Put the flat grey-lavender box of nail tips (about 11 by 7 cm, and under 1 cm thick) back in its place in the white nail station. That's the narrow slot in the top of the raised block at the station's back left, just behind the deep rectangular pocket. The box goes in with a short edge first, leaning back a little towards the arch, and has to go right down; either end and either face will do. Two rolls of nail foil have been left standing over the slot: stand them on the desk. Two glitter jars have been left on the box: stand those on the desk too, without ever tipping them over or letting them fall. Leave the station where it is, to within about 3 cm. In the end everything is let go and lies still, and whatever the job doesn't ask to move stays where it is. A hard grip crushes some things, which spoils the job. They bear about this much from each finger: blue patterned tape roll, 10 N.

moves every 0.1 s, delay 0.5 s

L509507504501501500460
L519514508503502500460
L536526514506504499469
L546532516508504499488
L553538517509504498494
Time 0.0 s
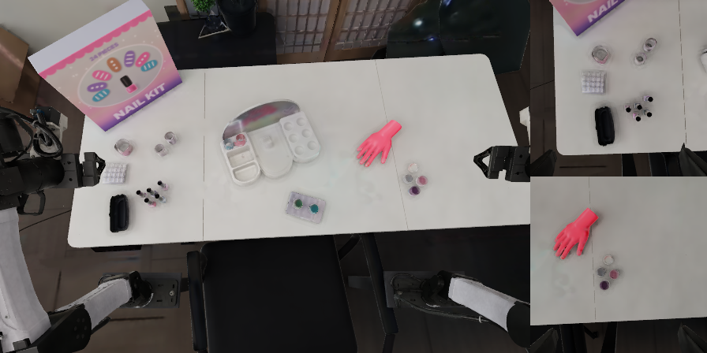C572 R621651309496588546600504501092 L403649308500588547600501499092

L554542518508503498500
L554545518508502498500
L553545519508502499500
L552544519508501499500
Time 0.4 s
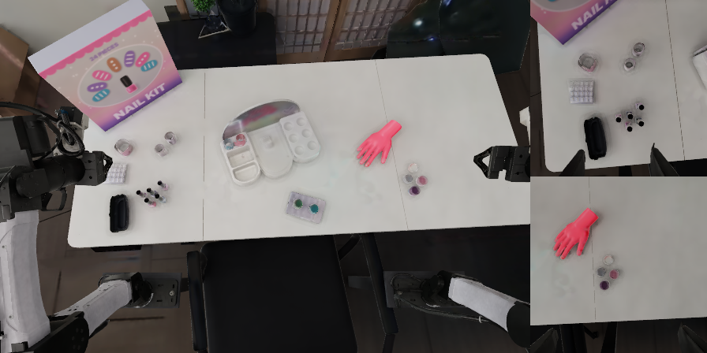C572 R621651309496588546600504501092 L412656312504586551600500492044

L552546521507501499500
L551550521506502500500
L551551521506502501500
L547548520506502501500
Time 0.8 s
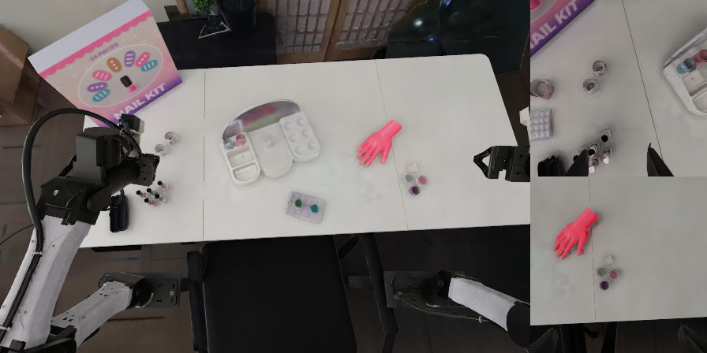C572 R621651309496589546600504501092 L433670319513579560598499481042

L543546519506502501500
L526536517504501502500
L512529515
L502515510
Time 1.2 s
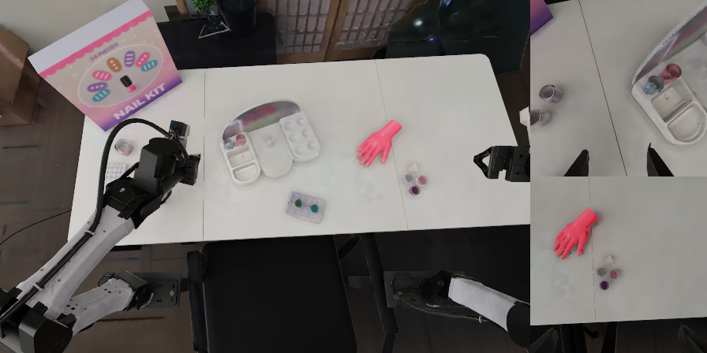C572 R621651309496589546600504501092 L455684327520571568596498473042

L500506505
L499498504
L500497504
L500497504
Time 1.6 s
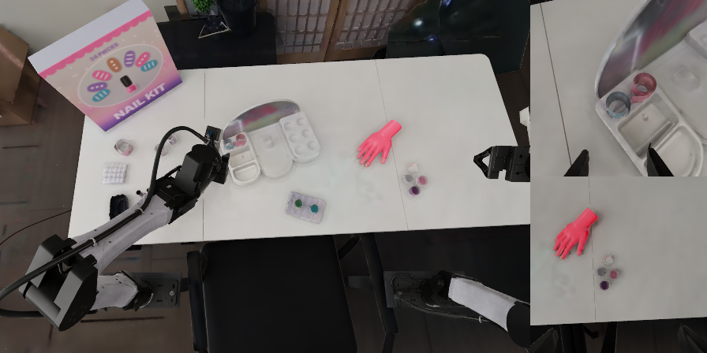C572 R621651309496589546600504501092 L469698333524566571595499468042

L500497504
L500498503
L500498502
L500498502
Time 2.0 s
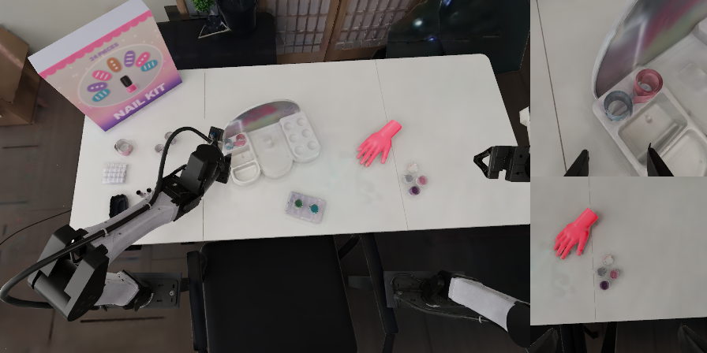C572 R621651309496589546600504501092 L470702334523567571595500469042

L501498501
L501498501
L501498501
L501498501
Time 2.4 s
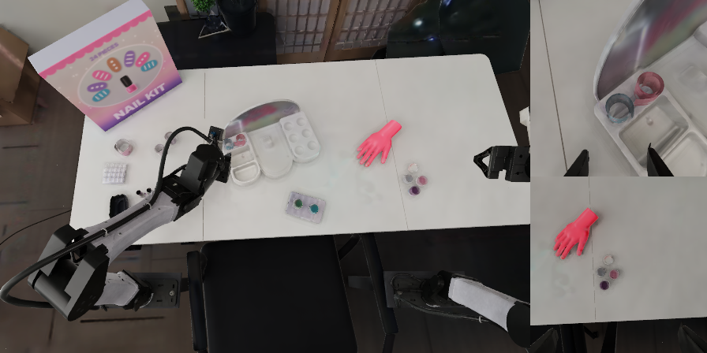C572 R621651309496589546600504501092 L470701335522566572595501470042

L501498501
L501498501
L501498501
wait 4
L502507505
L503514511500499500500
L504518516
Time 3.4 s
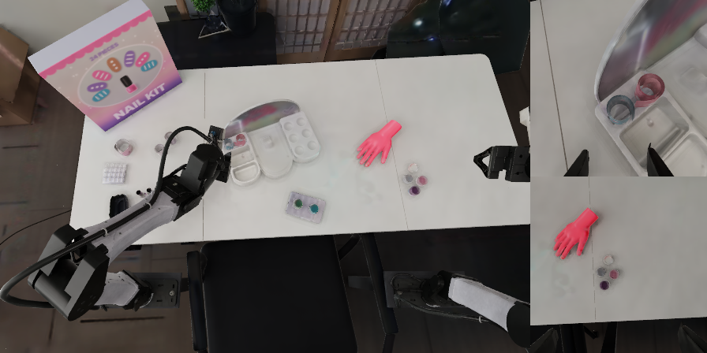C572 R621651309496589546600504501092 L470701335522566572595501470041

L503517518498498501500
L503509520
L501504521
L498502514
L497502507
L497502502
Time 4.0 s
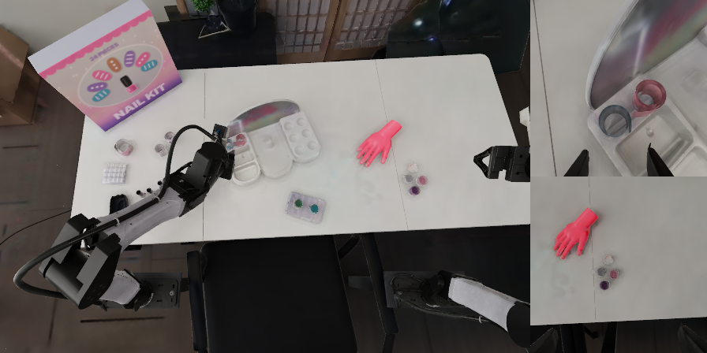C572 R621651309496589546600504501092 L472705338522566572595501470041

L497501502
L497502501
L497502501
L497502501
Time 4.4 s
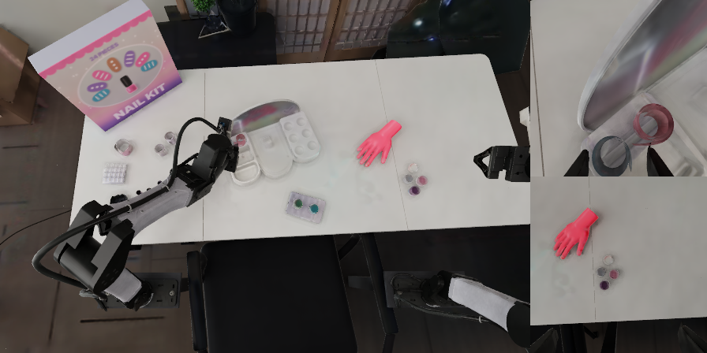C572 R621651309496589546600504501092 L474707344521566572596502471041

L499502500
hold
hold
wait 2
L500500500500500500485
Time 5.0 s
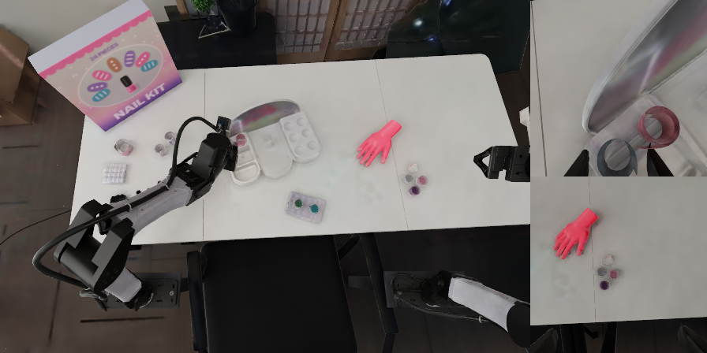C572 R621651309496589546600504501092 L473707345520566572596502472041

L500500500500500500485
L500500500500500500492
hold
hold
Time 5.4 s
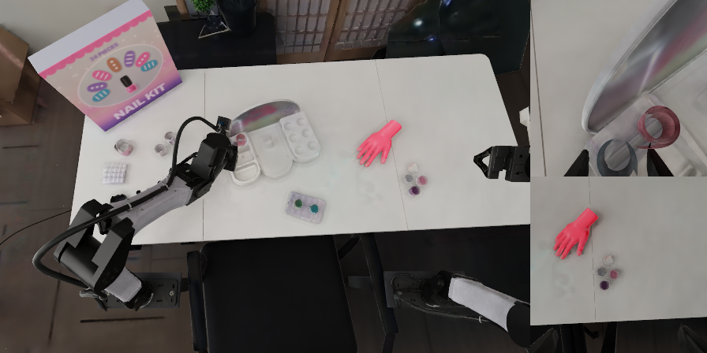C572 R621651309496589546600504501092 L473707345521566572596501471041

hold
L498491498502500498500
L497481496504500497500
L482479484503499498500
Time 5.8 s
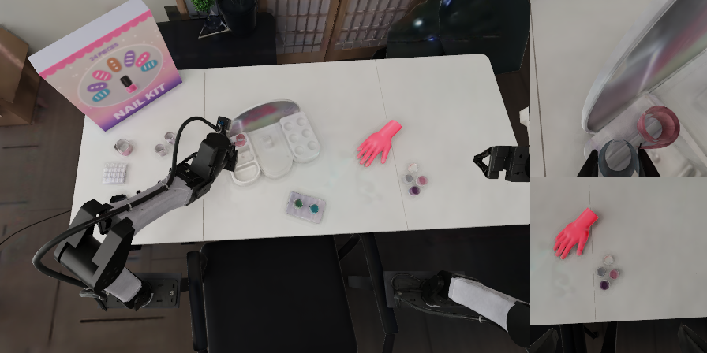C572 R621651309496589546600504501092 L473707345521566572596501471027

L467478472502498499500
L455499472500496500500
L452522476498496502500
L467541483496498502500
L483545486496500502500
L496535491497501501500
L497532489496501502500
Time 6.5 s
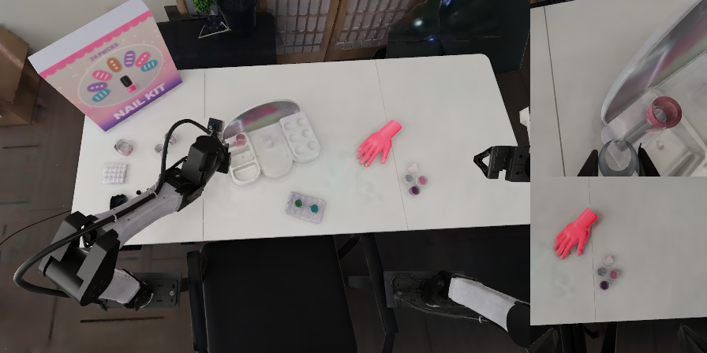C572 R621651309496589546600504501092 L467702341521564574596500473027

L497520490497501502500
L497512491
L497509491
L497508491
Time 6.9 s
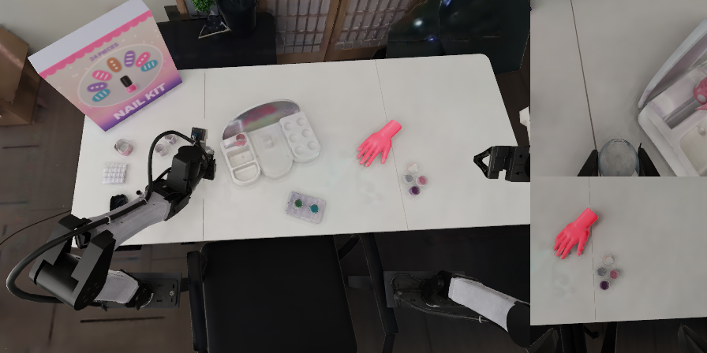C572 R621651309496589546600504501092 L457710339518563576597500477027

L497509491
L497509492
L498506494
L499502497
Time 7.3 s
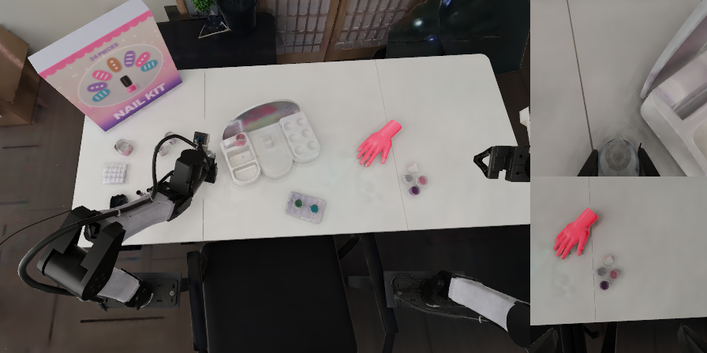C572 R621651309496589546600504501092 L457715338518564575597500476027

L500501498
hold
hold
hold
